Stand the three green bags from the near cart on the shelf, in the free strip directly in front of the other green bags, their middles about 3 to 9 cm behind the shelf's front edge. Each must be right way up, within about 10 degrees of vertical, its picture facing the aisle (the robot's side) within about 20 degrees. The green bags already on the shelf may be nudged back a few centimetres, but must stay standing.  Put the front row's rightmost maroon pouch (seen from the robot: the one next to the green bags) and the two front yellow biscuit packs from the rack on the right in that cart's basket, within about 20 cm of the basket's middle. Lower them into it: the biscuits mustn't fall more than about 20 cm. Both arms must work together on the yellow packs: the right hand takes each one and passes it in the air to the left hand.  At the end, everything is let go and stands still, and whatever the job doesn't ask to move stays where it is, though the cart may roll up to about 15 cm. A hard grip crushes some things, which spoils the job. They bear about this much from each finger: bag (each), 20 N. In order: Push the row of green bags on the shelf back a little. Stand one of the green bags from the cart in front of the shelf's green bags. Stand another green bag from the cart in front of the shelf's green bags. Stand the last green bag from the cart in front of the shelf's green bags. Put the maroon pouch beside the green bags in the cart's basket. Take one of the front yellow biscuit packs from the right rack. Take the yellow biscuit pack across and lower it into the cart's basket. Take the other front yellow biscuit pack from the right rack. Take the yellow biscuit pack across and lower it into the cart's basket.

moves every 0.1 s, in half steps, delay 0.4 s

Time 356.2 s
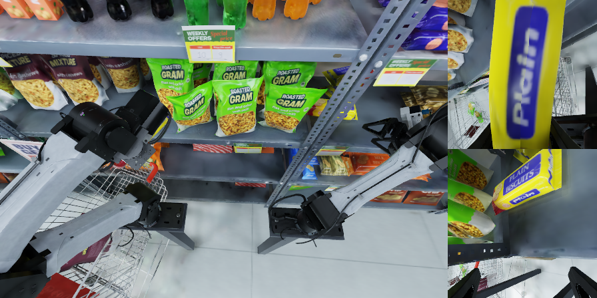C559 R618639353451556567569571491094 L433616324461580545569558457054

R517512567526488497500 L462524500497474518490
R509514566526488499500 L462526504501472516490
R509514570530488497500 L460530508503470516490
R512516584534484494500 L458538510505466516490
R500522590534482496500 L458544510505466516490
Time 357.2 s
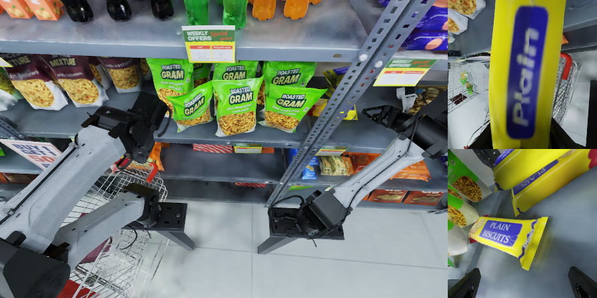C559 R631646381448545573580555523094 L425626330445575535578562489054

R490498502508500510500 L440568495518450505490
R492502502506500510500 L441562487520450505490
R490502500504500510500 L441558479520450503490
R490504498502500510500 L443552469520450499490
R490508498502500508500 L446550462518452495490
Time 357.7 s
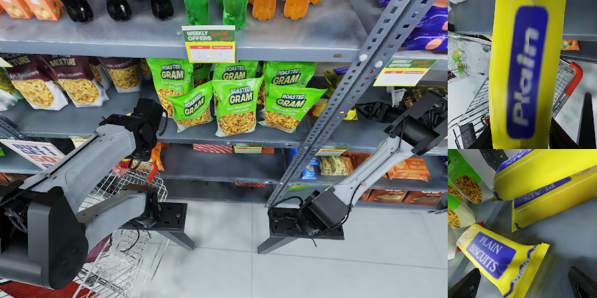C559 R629648391444539573580549535094 L418638334438574526578560516054

R492510498500500506500 L452552462514454491490
R494510498 L458558460511456485490
R500506500 L460564464509456480490
L462570466509456478490
L465580474509460476490
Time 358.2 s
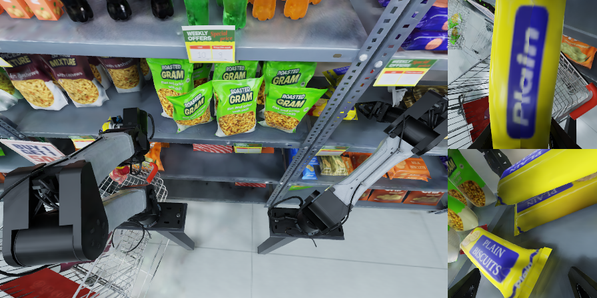C559 R628647391442535574578551537094 L407648332433573517569552551054

L467590479511464473490
L479574485509474478490
L483574487509480480490
L481578489509482480490
L479594483507478478490
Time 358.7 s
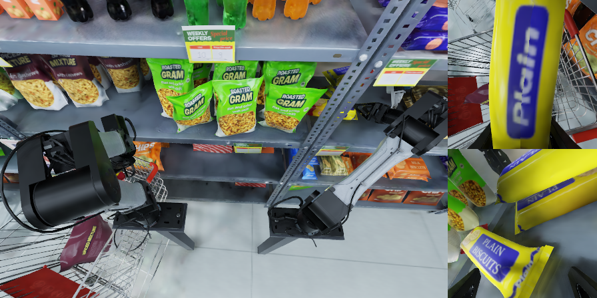C559 R628648391442535574577552536094 L397659328439579504555537575054

L489572480503484482490
L491568488505488484490
L486568493511486485490
L483588485509482482490
L495574478505486482490
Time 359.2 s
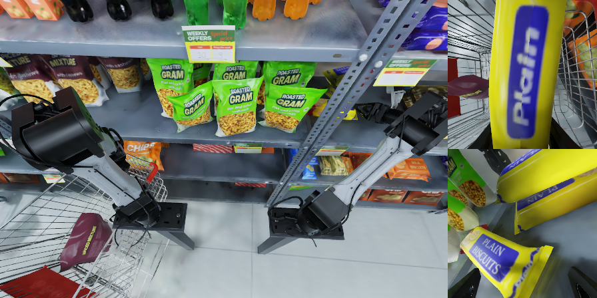C559 R628648391442535574577552536094 L391674325450587500544526586054

L501572478505486482490
L503576478509486480490
L503592470509482476490
L515574467505486478490
L521574471503486476490
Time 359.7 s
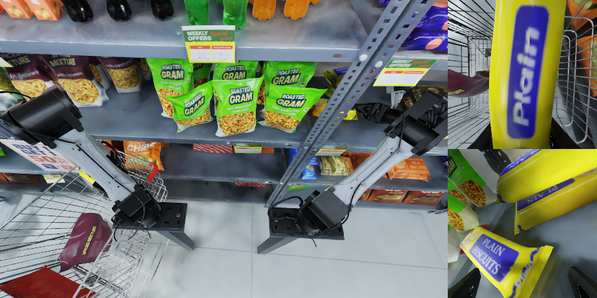C559 R628648391442535574577552536094 L387687323458591500536517592054

L521580475505486476490
L519598473505482472490
L528606465503484472490
L539604466499488474490
L545594472499494476490
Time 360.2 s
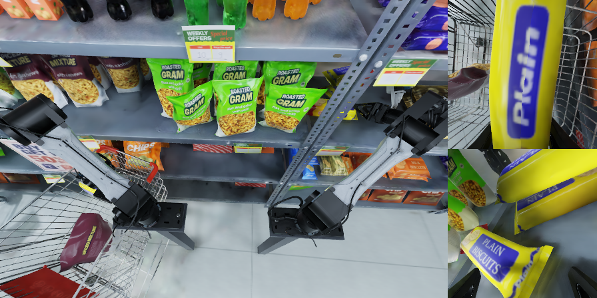C559 R628648391442535574577552536094 L382700321465594503526507596054

L547592476497498480490
L545594476497498482490
L547590474495500484490
L551586472493500482490
L551576472493500484490
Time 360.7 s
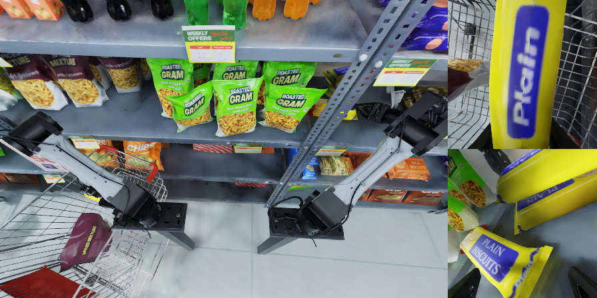C559 R628648391442535574577552537094 L379718320471596504517501599054

L553564472493500484490
L555556470493500482490
L555550470493502482490
L557548467493502482490
L562540463491502480490
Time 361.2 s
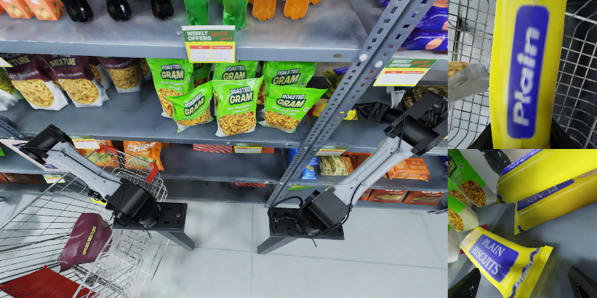C559 R628648391442535574578552537094 L378733321471596505516500599054

L562536463491502480490
L563534465491502480490
L561536465491502480490
L563538465491502480490
L563538465491502480490
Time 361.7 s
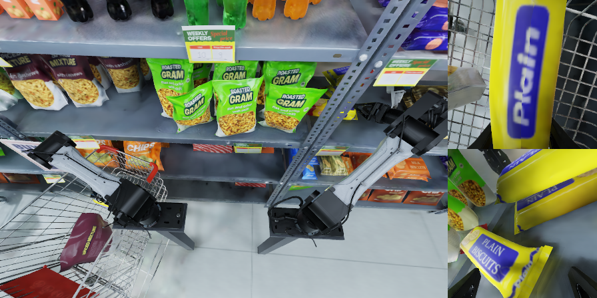C559 R628648391442535574578551536094 L377738321470595506515499599054

L563534465491502480490
L566528463489502478490
L566524463489502478490
L565522465489502478490
L566522463489502478490
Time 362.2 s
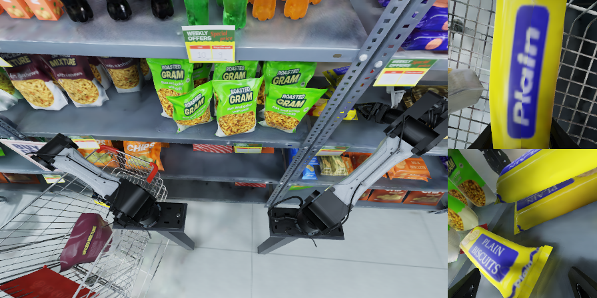C559 R628648391442535574578551536094 L376742321469595506515498599054

L568522463489502478490
L564520463489502478490
L553516470491502482490
L531508483496502490490
L512504493
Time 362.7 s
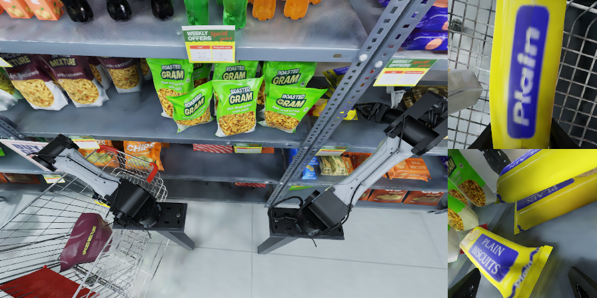C559 R628648391442535574578551536094 L377743321470595506515499599054

L504502500
hold
hold
R491504514500492500500 L502500500500500500521
R481510529502486500500 L500500500500500500521
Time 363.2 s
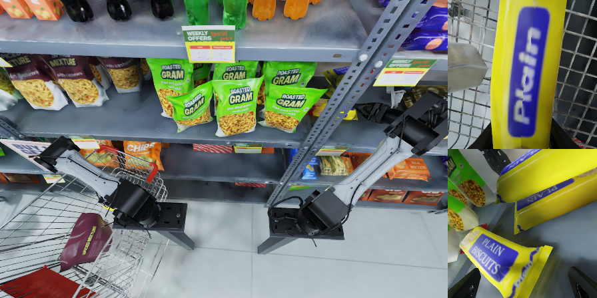C559 R628648391442535574578551536094 L384745317477597503516501599054

R473514533500484500500 L500500500500500500515
R453516532496482504500
R449510524496484506500
R455504518496486504500
R462502510496490504500 L502488500
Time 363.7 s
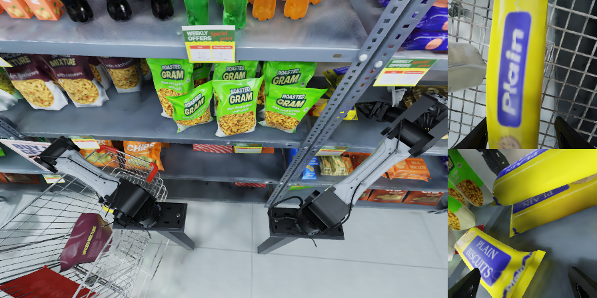C559 R629649394441535573578548540094 L384745317477597502516501599073

R466502508496492504500 L506474500
R468502501496492504500 L508454500
R468502499496492504500 L500436506
R474502491496492502500 L481424517504500506500
R477502485498492502500 L475422521504500508500
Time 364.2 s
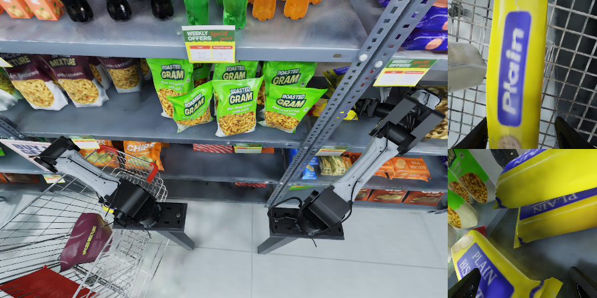C559 R622651399435535567574549546094 L385745316478598502516501599073

R481502477498494502500 L479416521504500506500
R483502473496494504500 L487408515
R485502475496496504500 L492426510
R487496475 L490426510
R489496474 L492432508
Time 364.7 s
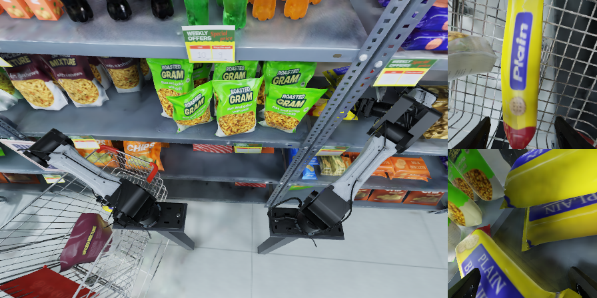C559 R619651399432535565572548550094 L387733315479598502516502599073

R491496470494498502500 L498430506
R491498474492498502500 L496450506
R489498474490498502500 L498460506
R489498474488498503500 L502464504
R489498474488498503500 L504460504
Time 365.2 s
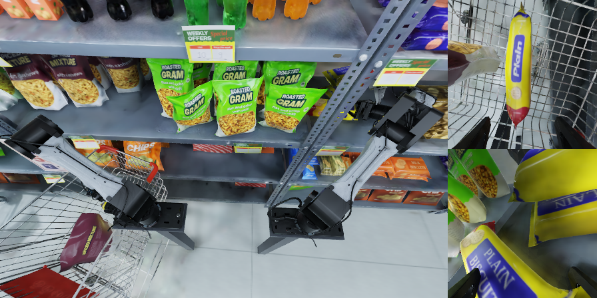C559 R617651396431533564571548552094 L386718317477597503517501599073

R489498474488496503500 L496462506
R489498476488496503500 L496468508
R489498476488496503500 L498472506
R489498478488498503500 L498472504
R487498479488498503500 L496472506
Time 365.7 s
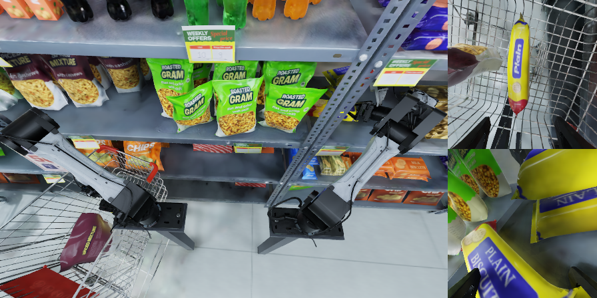C559 R617651395431532565571547553095 L385711317478597503517501599073

R487498479488498503500 L496472506
R487498481488496503500 L494478506
R487498483488496503500 L496482506
R487498485488496503500 L498488506
R487498485490498502500 L496488506
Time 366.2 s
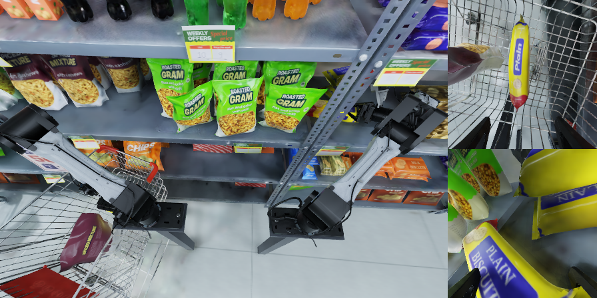C559 R617651393431532564571547553095 L386707317479598502517502598073

R489498486490498502500 L494488506
R489498486490498502500 L494488506
R492496490490498502500 L494490506
R492496492492498502500 L496494504
R492496492492498502500
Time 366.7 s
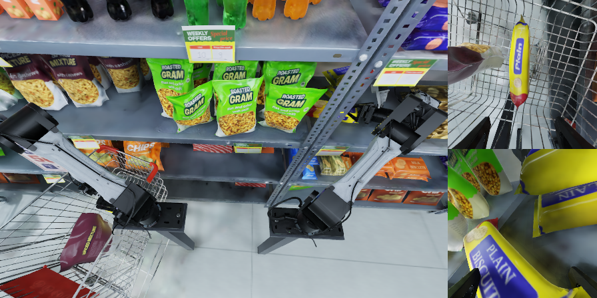C559 R617651392431533564571547552095 L386706317479598502517502598073

R492496494494498502500
R490496498
R490496500
R490496500
R490496500
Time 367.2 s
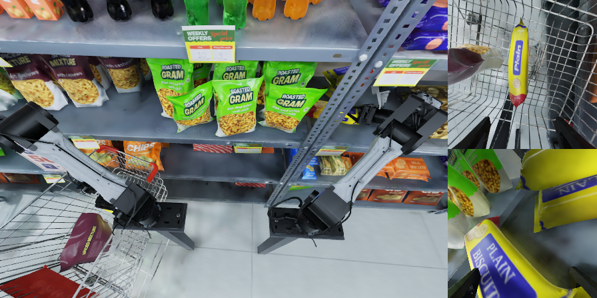C559 R618652391431534563571549551095 L385705318479598502516502599073

R488490493488504509500
R485486487481508515500
R483486475481508515500
R479486475487506515500
R475486475493502512500
R475486481497502512500
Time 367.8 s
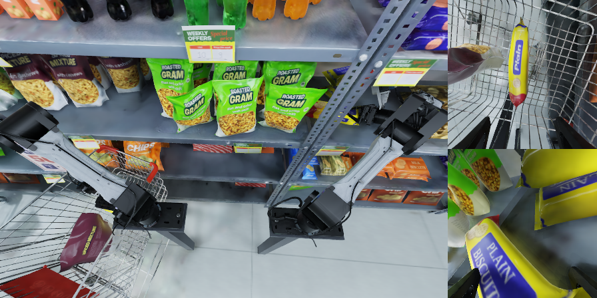C559 R618652389431536563571550550095 L385705318479598502516502599073

R481486485502502508500
R492484494504502506500
R500486498508504502500
R504486498510504500500
R504488494510506500500
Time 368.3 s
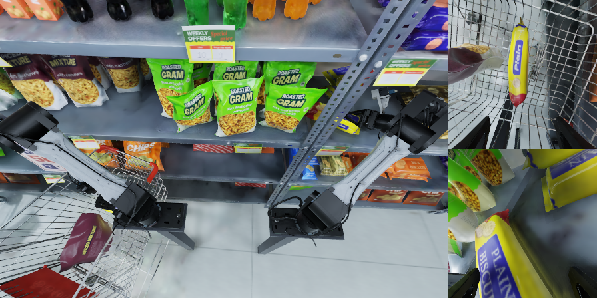C559 R615652382430539560569558543095 L385705318479598502516501599073

R508488494512506497500
R512488497512506497500
R516490503514506495500
R518490509514504493500
R516490509512504495500
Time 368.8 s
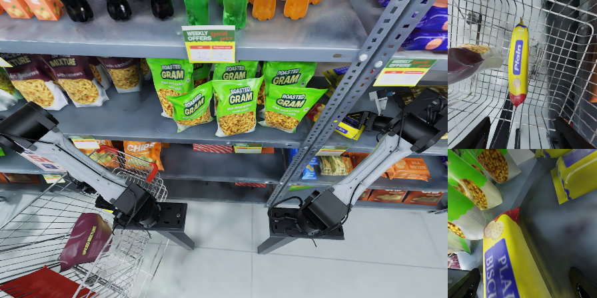C559 R611651379428538558567562542095 L385705318479598502516501599073

R517490511512506495500
R519490511512506495500
R517490511512506495500
R517490511512506495500
R514490509512504495500
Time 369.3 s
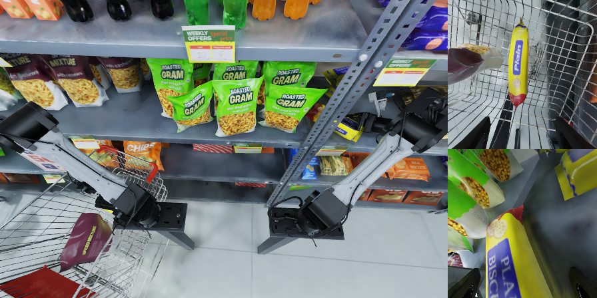C559 R610651378428538558567562542095 L385705318479598502516501599073

R510488510508504498500
R504488508506502500500
R502490506
R500492504
R500496502
hold
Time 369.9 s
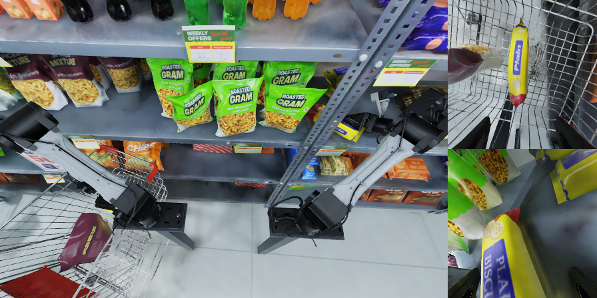C559 R612651379430537561568559543095 L385705318479598502516501599073

hold
R502492492503492486500
R501486484507486474500
R503482474510480462500
R502484466510478456500
R498498458508474454500
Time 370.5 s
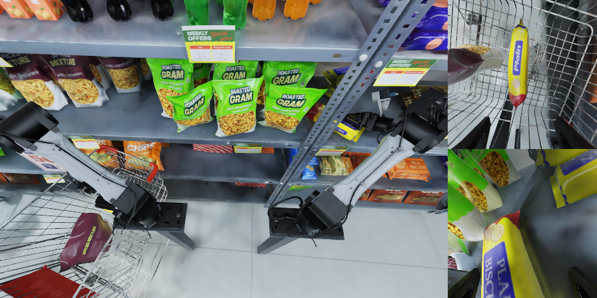C559 R613650379430536562569558544095 L385705318479598502516501599073

R498514456506474454500
R498528458506470452500
R498534458506470452500
R500534460508468452500
R500534460508468452500
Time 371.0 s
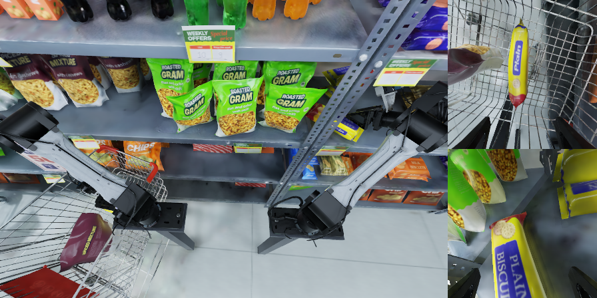C559 R613643377433544560574539554095 L385705318479598502516501599073

R498542466506468454500
R495550470504472458500
R491556484501478470500
R492556492497486478500
R492552500495490486500
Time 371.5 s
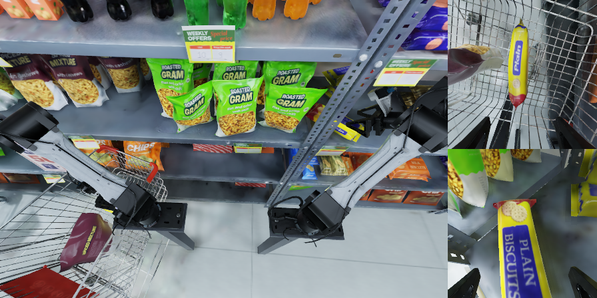C559 R612643371438557554571512569095 L385705318479598502516501599073

R490544498494492490500
R492538498494494492500
R492540496492496494500
R488542497492496496500
R486542497490496496500
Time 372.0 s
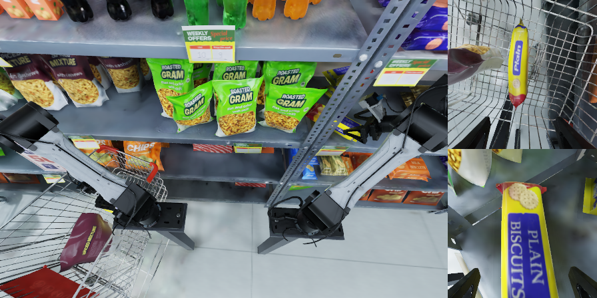C559 R611648370442563551566500575095 L385705318479598502516501599073

R486544497490498498500
R488540495490498498493
R492536492490500498493
R494532490490500498486
R494532490488500501486
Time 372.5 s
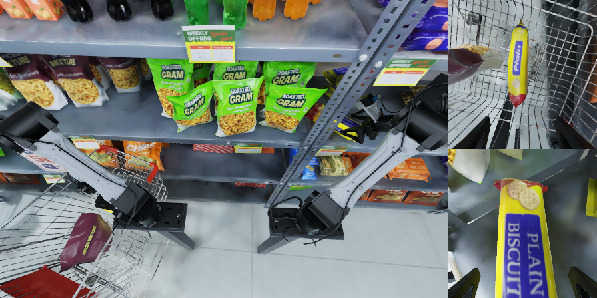C559 R610650371443565550564497577095 L385705318479598502516501599073

R494528490488500501486
R491528488488498501486
R491528488488498501493
R494528490488498501493
R494526490488498501493
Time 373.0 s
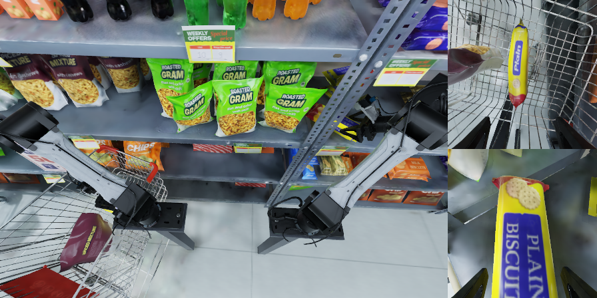C559 R610652372443565551564496577078 L385705318479598502516501599073

R492524490490500500490
R492524490490500500490
R492524490490500500490
R492526490490498502490
R492524490490498502490
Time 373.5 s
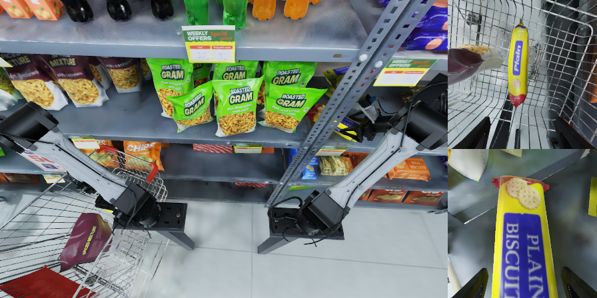C559 R610652372443565551564496577078 L385705318479598502516501599073

R494524490490498502490
R494524490490498502490
R492524490490498502517
R494524490490498500517
R492522492492498502513
R500506498
R504494502
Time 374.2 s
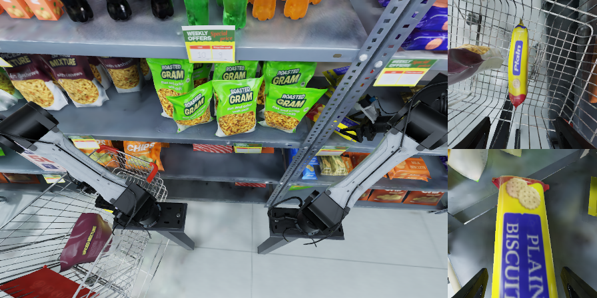C559 R610652372444566550565497576080 L385705318478598502516501599073

R504490504506502502500
R502490504506502502500
R502490504
R500492506
R500492506
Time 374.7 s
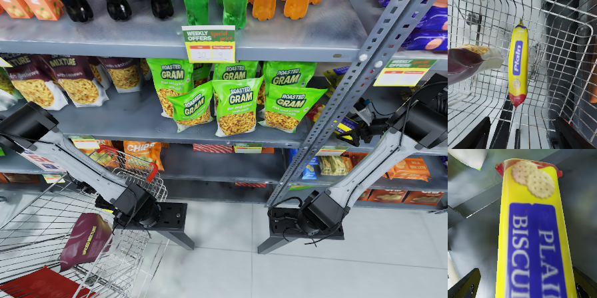C559 R608656370443569545563501578094 L385705318478598502516501599073

R500492504
R500494504
R500496502
R502496502
hold
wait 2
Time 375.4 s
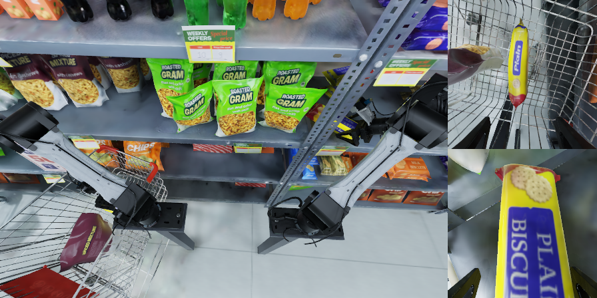C559 R608656371443567546563501577094 L385705318478598502516501599073

R506498506500500498496
R510498510
R508498510500500500482
R508498508500498500482
R504502504498498502482
R500504502498500502482
R500504502498500502491
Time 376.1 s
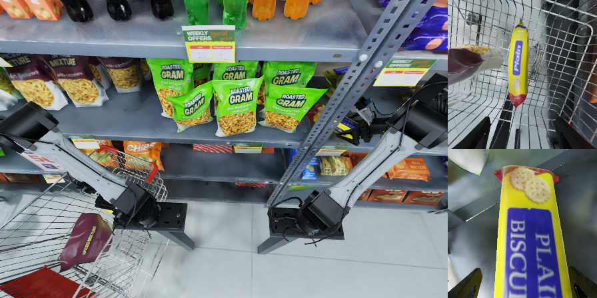C559 R609655371443567547564500577087 L385705318478598502516501599073

R500504500498500502491
R500504502498500502491
R500504502
R498504500
R498506500
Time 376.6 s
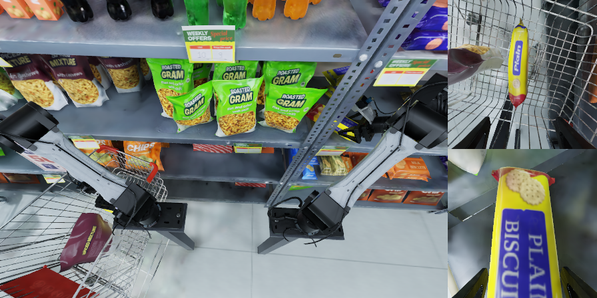C559 R609655372443567547563499577078 L385705318478598502516501599073

R498506500
R498504500
R500504500
R500504500
R500504500
R500504500
R500504498
R500504500
R500504500
R500504500
R500504498
R500504498
R506486498 L502466504
R510468498500502502490 L502432508
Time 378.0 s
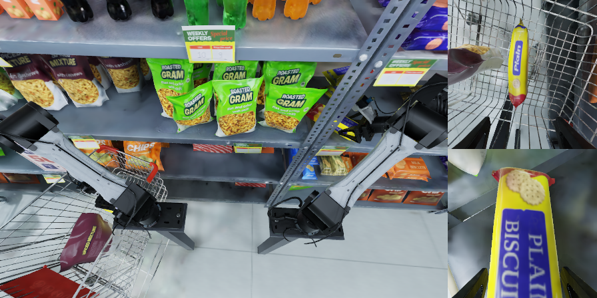C559 R609655372443567547564500577078 L385705318478598502516501599073

R529454487500506500490 L517412515500502498500
R545442476500510500490 L539416516500504492500
R543440474502510498490 L554454502495502484500
R546440462500512498490 L576474495495504476500
R542442452498510498490 L584480496495504474500
R540440452498510498490 L580476502497506478500
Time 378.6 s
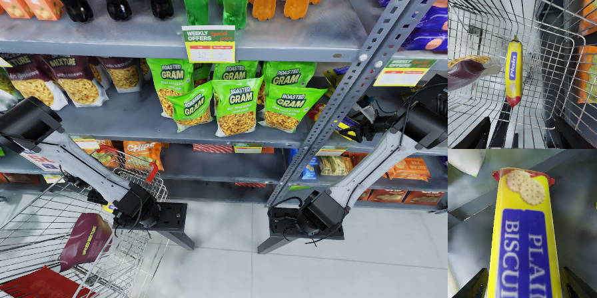C559 R611654372443567547565501576078 L382693322473596506518498598073

R537438442498508496490 L572472509501506480500
R535440432496506494490 L568474507501504480500
R531440423492506492490 L572476505501504480500
R521438443496502490490 L562486499499502482500
R513432437493500488490 L562486497499502482505
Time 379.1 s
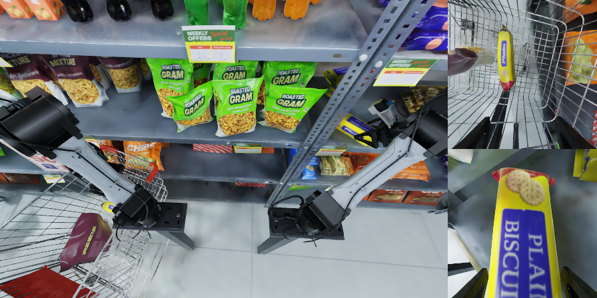C559 R622652363448570549572505569078 L391684326479597509523496597073

R509426426489498484490 L564482497499504482505
R506422410483498483490 L568474503499506482500
R499426424487498487490 L556480499499504484500
R483430423486496491490 L556482497497502484500
R466432421486494495490 L562482495497502482500
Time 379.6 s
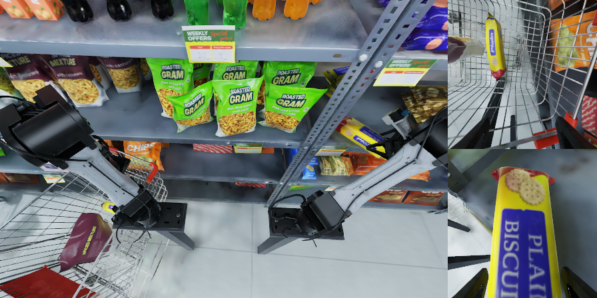C559 R629652351451573548577510563078 L399678329485598514527491596076

R456430412482494495490 L566474501499506484500
R461432430486492495490 L554482496499504486500
R451436430486492499490 L554482494497502484500
R437440433484490501490 L558480491497502484500
R419444424480488505490 L564472497499506484500
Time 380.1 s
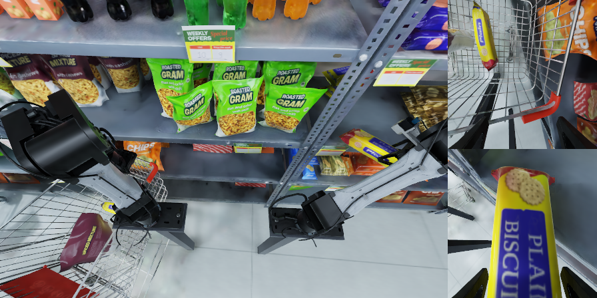C559 R630648336456581540579513560078 L407671333490598518532486594078

R431446435482488503490 L550478496499504486500
R425452441482484505490 L550478494497502486500
R414454450484484509490 L552474494497502484500
R396452453484484511490 L556464501501504486500
R416448464490486508490 L542470502499502488500
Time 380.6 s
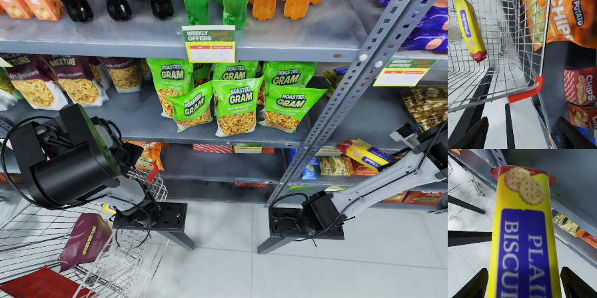C559 R622644325455583532578520559078 L416665336496597523536480591078

R413446476492486508490 L542468502499502488506
R405452488492484508490 L544466498499504488506
R385456491491484512490 L552456502503506488500
R410456492492488508490 L540464500502502490500
R414458498494490506490 L540466498499502488500
